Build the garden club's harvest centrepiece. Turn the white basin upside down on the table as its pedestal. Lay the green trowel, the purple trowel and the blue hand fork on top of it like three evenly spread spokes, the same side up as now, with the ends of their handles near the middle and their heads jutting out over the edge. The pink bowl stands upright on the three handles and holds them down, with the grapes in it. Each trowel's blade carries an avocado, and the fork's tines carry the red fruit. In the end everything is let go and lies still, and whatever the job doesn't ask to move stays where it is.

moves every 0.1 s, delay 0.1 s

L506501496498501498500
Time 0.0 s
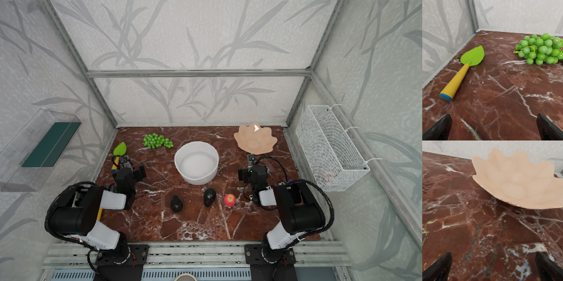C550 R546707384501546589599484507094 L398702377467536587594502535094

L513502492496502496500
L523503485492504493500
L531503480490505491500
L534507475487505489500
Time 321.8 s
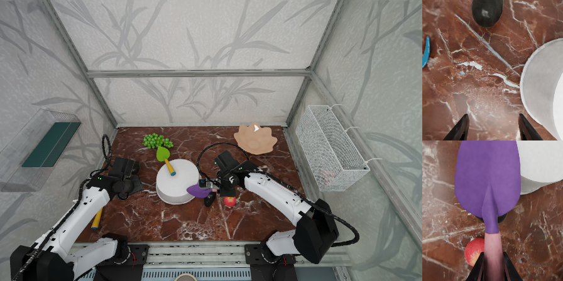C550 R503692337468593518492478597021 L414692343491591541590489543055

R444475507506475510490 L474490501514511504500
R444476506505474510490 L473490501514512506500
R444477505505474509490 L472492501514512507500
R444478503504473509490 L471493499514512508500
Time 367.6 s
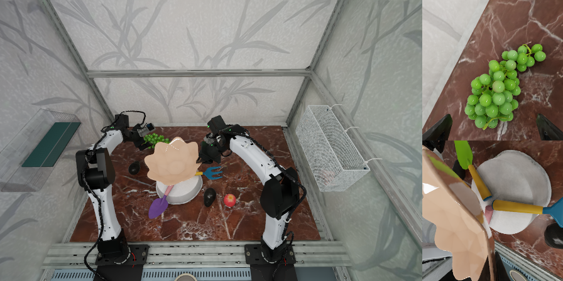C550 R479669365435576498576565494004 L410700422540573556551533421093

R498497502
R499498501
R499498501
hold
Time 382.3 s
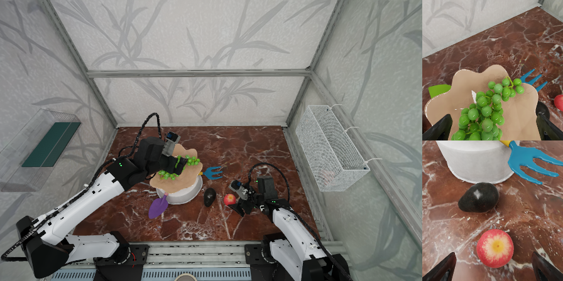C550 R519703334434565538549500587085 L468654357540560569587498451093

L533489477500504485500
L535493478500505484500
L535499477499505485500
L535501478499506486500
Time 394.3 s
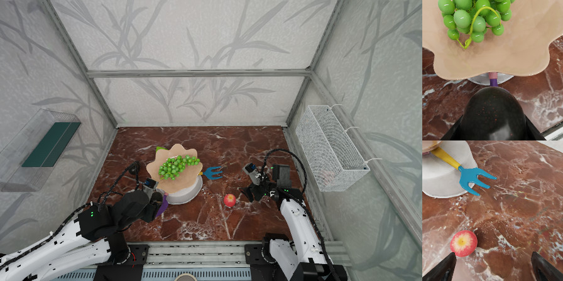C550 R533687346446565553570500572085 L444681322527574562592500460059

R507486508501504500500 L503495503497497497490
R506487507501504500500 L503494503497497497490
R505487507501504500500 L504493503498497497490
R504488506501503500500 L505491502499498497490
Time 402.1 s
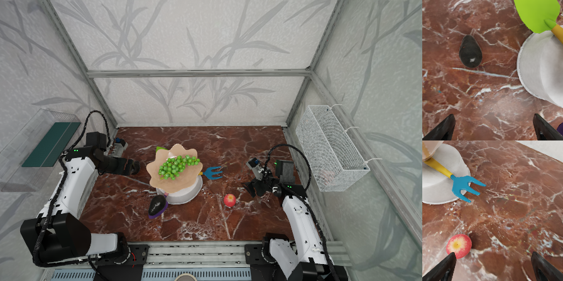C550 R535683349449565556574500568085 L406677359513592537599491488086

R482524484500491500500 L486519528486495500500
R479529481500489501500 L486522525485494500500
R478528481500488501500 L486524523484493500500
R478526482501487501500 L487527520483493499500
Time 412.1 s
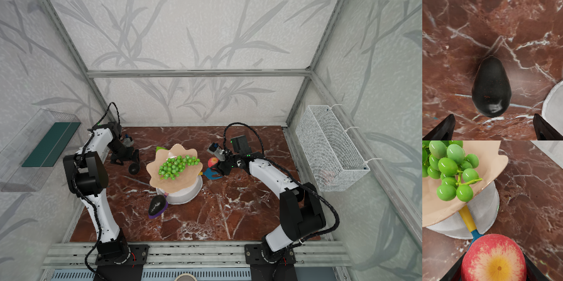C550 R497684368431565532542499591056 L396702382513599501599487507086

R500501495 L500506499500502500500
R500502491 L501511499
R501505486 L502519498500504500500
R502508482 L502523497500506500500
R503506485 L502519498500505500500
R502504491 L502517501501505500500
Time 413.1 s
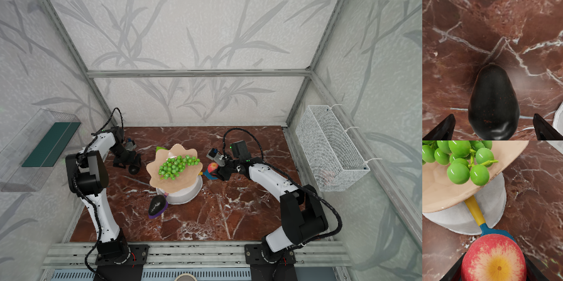C550 R497689363431566530540501592056 L397710382512599501599488503086

R502505499502503501490 L502514499
R503506499502503501490 L503514498
R503507498 L503513499
R503505499 L503509499
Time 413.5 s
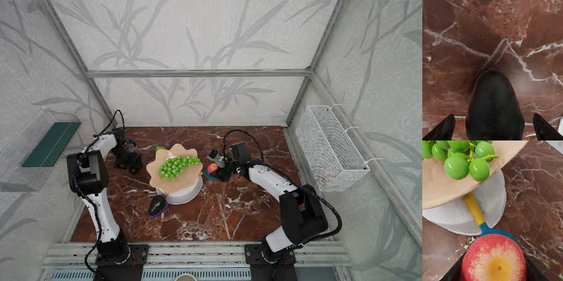C550 R496690363431565530540500592056 L397713382512599501599488502086

R502502500 L503507498
R503502499 L503505497
R503503499 L503504497
R503503498 L503504497
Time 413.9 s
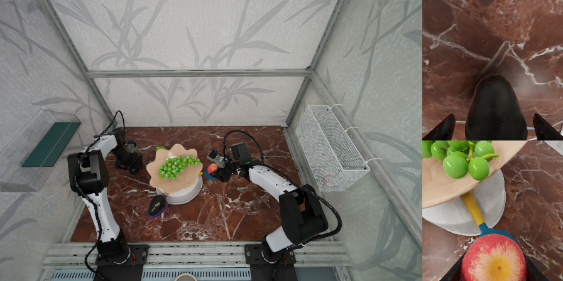C550 R496691363430565531541500591056 L397714383512599502599488502086

R503501499 L503503497
R502498500 L503503497
R501496501 L502502498
R500497500
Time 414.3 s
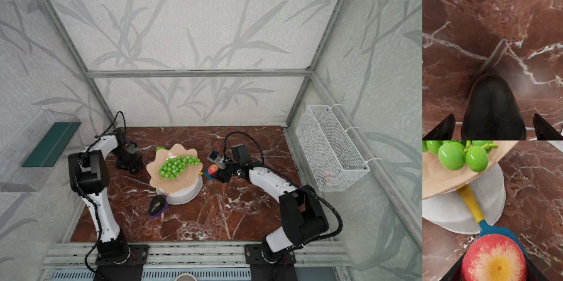C550 R497692363431565532542500591056 L397715382512599501599488501086

hold
hold
hold
L500500500500500500464
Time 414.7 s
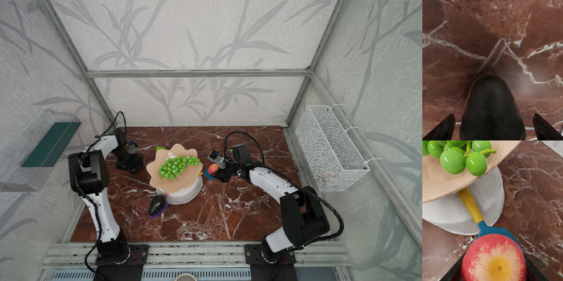C550 R497691363431564533543499590056 L398715382512599501599488500086

L500500500500500500464
L500500500500500500480
L499500500500500500493
L500500500500500500493
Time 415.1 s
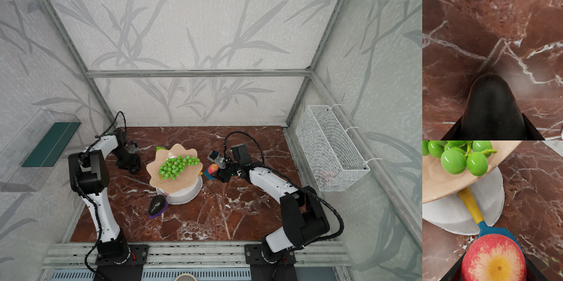C550 R497691363431564533543499591056 L398715382512599501599488500057

L500500500500500500494
R500504500 L500500500500500500504
R500506500
R500507500
R500507501
R499506502
R499505502
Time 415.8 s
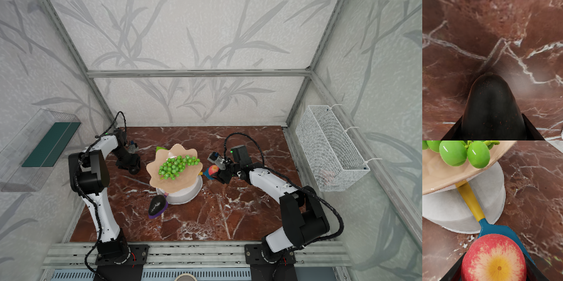C550 R497693362431565533543499591056 L398715382512599501599488500057

R499504503500499500529 L500493500
R499504502500499500529 L500486500
R499504502499499500520 L503472501500497501500
R499504502 L507458503501493501500
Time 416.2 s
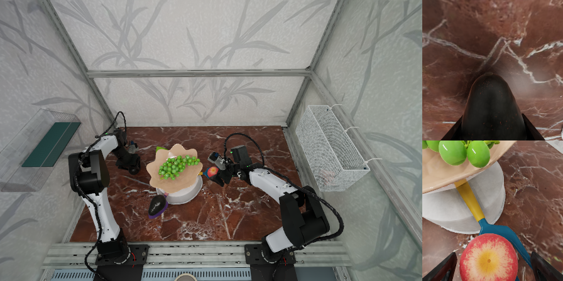C550 R497693362431564533543499591084 L398714381512599500599488500057

R500500501 L514448508504489502500
R501494501 L519443508505485503500
R501489501 L519444506505484503500
R504477500 L524437509506480503500
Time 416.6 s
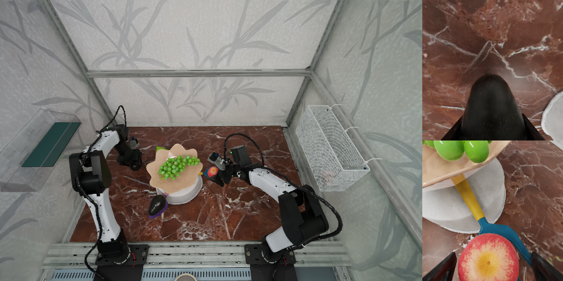C550 R497694362431565532542500591084 L402706384511599501599489507057

R506465499501500501500 L528433510507477503500
R513456496502502501500 L533432511508474502500
R520453494502504502500 L536434510508474502500
R530462493501506502500 L535444510507474501500
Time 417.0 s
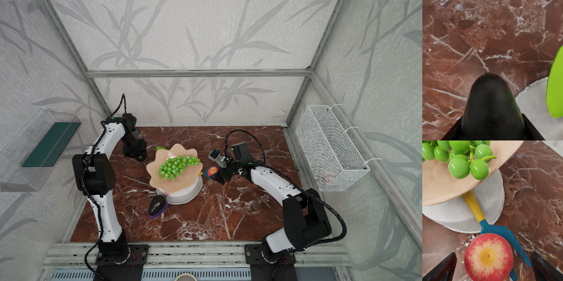C550 R499687362432565534544499590084 L413691389508599507597491522057

R535472493500508502500 L532454510506474500500
R538485494499509501500 L530474510503475499500
R539493495499510500500 L528492511500477499500
R538503497498510500500 L526507510498479499500
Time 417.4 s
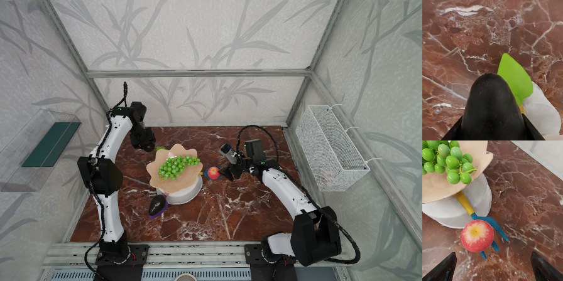C550 R510678363435563543553497585084 L425678394506599516591488540057

R536509497497509499500 L524510509499481499500
R526508497497506500500 L516504507501484500500
R521505497498505500500 L510498507503487500500
R517503496499504500500 L506495508504489500500
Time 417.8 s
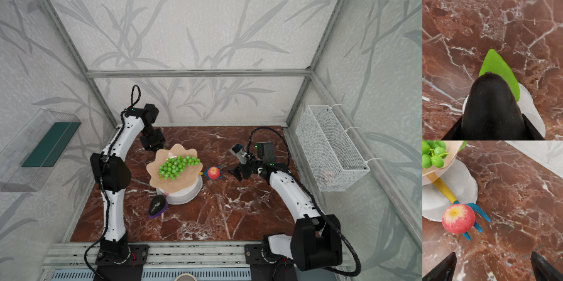C550 R521680365441564549562498578084 L433684395505599511585490552057

R517503496499504500500 L504495509504491500500
R515502497499504500500 L505496509504493500500
R511501497 L504496508504494500500
R509501496499502501500 L503494507504495500500
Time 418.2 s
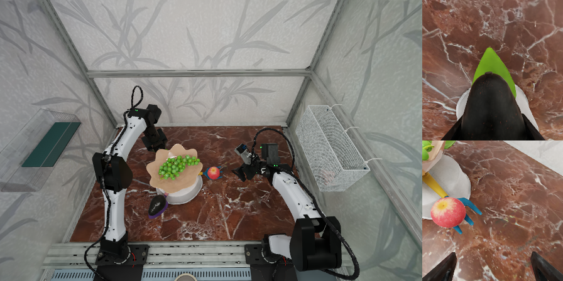C550 R526682366444565551566499575084 L435685396504599512581490558057

R509501496 L500493507504496500500
R510502496500502501500 L499493506504497500500
R509501497500502501500 L499493506504497501500
R508501496 L499493506503497501500
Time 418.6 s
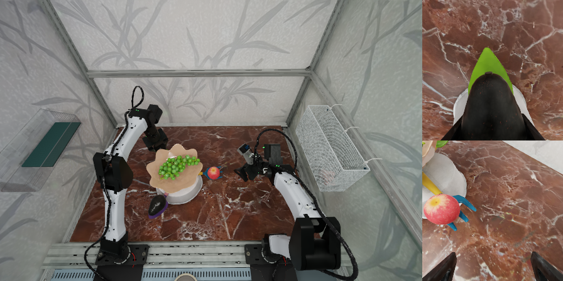C550 R528683366445565552569500573084 L436685397504599512580489559057

R505497497 L499493504503498501500
R503496497 L500494503
R500496497 L500498500
R500497497 L500498500
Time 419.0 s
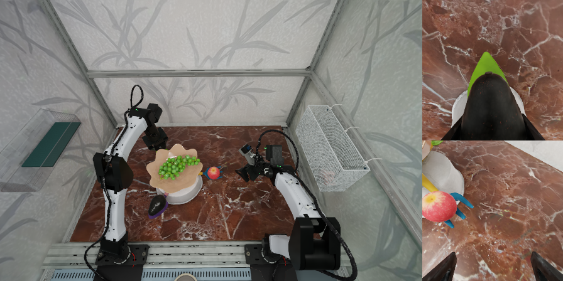C550 R530683366446565553570500572084 L435684398503599515579489560057

R500497497 L500498500
R500497497 L500498500
R500497497 L500498500
R501498497
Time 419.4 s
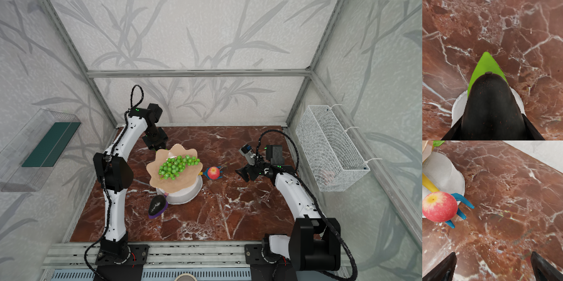C550 R530683366445565553569500572084 L435684398503599515579489560057

R500500498
R500501498
R500502498
R500502499
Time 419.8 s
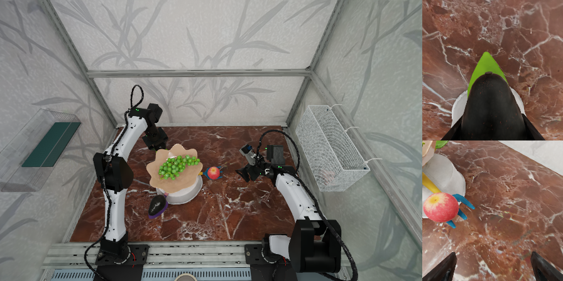C550 R530682366445564553569499572084 L435684398503599515579489560057

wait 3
L500502500
L500506500
L500510500500499499500
L499511499
L499507500
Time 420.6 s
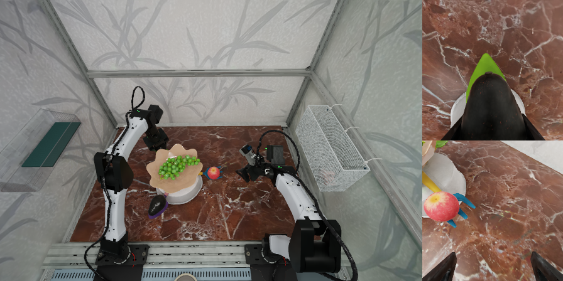C550 R530682365445564553569500572084 L435687398503599514579489560057

L499503500
L499502500
L499502499
L499500498
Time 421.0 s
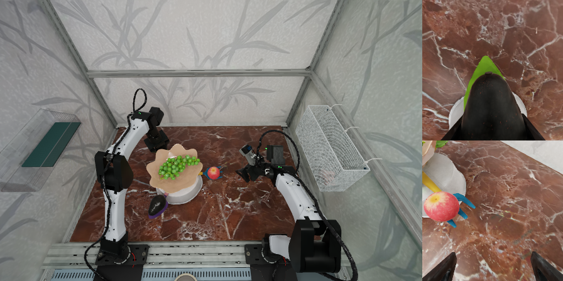C550 R530682365445564553569500572084 L435690398503599514579489560057

L499498498
L499496498
L499495498
L499495497
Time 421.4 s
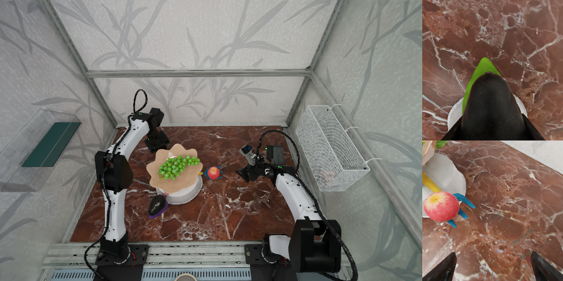C550 R530682365445564553569500572084 L436691399503599515579489560057

L499495497
L499496498
L499498498
L500500498
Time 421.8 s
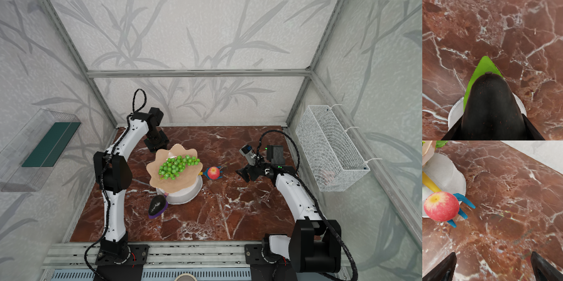C550 R530682365445564553569500572084 L435689398503599516579488560057

hold
hold
hold
L501503500
L501506500
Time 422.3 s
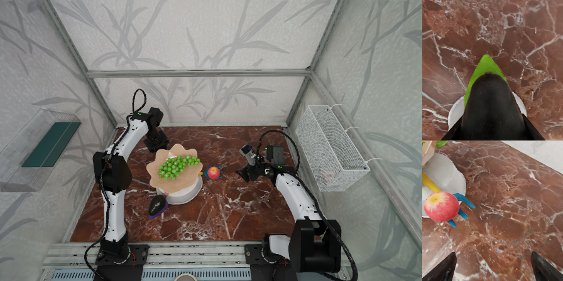C550 R530682365445564553569500572084 L435689398503599515579488561057

L500508500
L500507501
L500504502
L501501503
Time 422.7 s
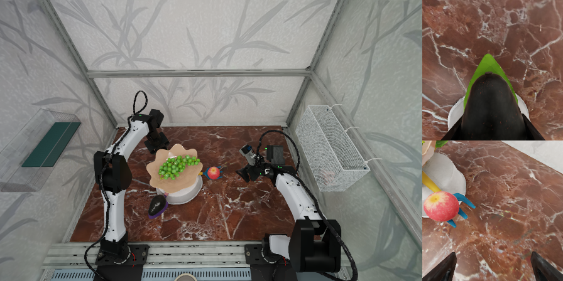C550 R530683365445564553569500572084 L436692397503599514579489561057

L501500502501500500530
L501499501501500500530
L500499501501500500519
hold
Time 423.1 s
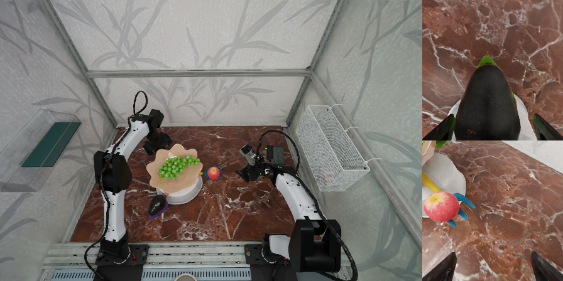C550 R530683365445564553569500572084 L436692398503599515579488561086

hold
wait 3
L500495499
L500489499
L498476499
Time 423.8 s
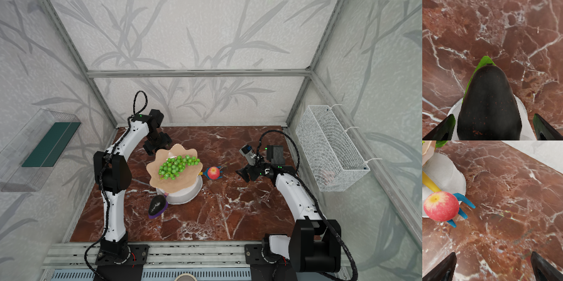C550 R530683365445564553569500572084 L436692398504599515579488561086

L497463499501500500500
L491456496504502500500
L485459489504503501500
L475467480503505503500
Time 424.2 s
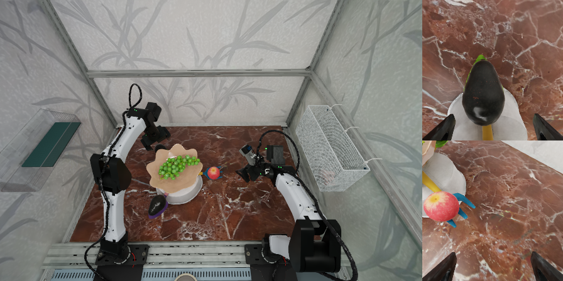C550 R530683365445564553569500572084 L435680399505598521578483560086

L469469478506507504500
L466480474506508505500
L466489477507509506500
L468497481507509506500
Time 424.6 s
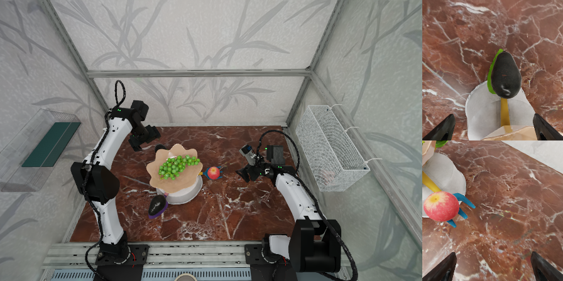C550 R530683365445564553569500572084 L426671389504597525581482556086

L468502485507509507500
L469505485507509507500
L470505484508510508500
L472506483508510509500
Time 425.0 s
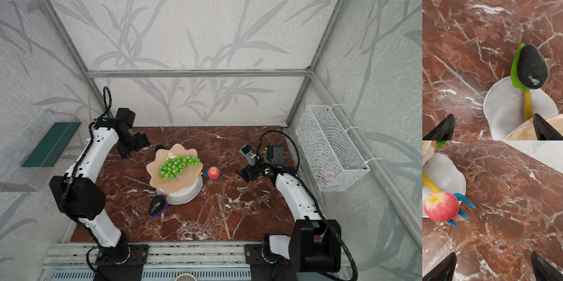C550 R530683365445564553569500572084 L417671379502596529585483550086

L473506482508510509500
L473507483508509510500
L472508482508509510500
L473509482508509510500
